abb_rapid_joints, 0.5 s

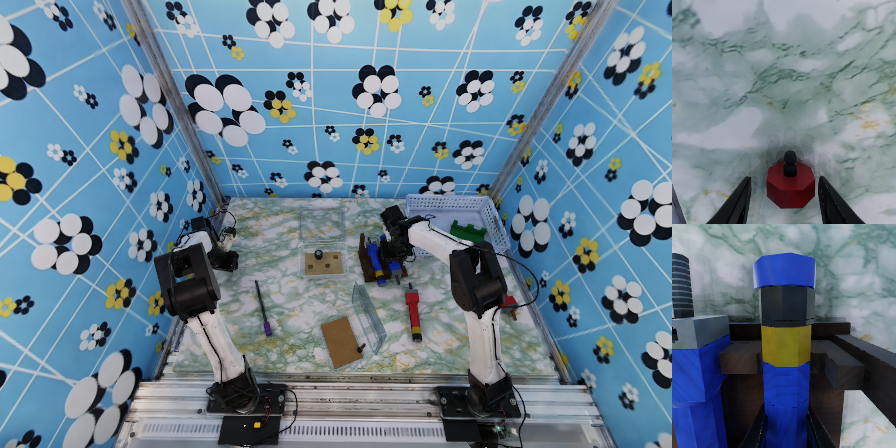R joints 24 126 96 -48 2 14, 437 -121 36, 23 4 -97, 16 -99 -1, 26. L joints 23 118 80 -40 10 33, 403 454 22, 26 -5 -96, -18 -98 0, 45. Camera -124 65 896, 64 1 -77, 1 -100 0
T_ROB_R: MoveAbsJ [23.6,125.5,96.2,-47.7,2.3,13.9], vmax, fine, tool0;
T_ROB_R: g_MoveTo 25.9;
T_ROB_L: MoveAbsJ [23.3,118.1,80.4,-39.6,9.7,32.7], vmax, fine, tool0;
T_ROB_L: g_MoveTo 44.7;

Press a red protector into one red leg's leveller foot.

T_ROB_R: MoveAbsJ [23.5,126.0,95.9,-46.9,2.0,13.9], vmax, fine, tool0;
T_ROB_R: g_MoveTo 0.4;
T_ROB_L: MoveAbsJ [23.2,118.1,80.5,-39.5,9.3,32.3], vmax, fine, tool0;
T_ROB_L: g_MoveTo 0.2;
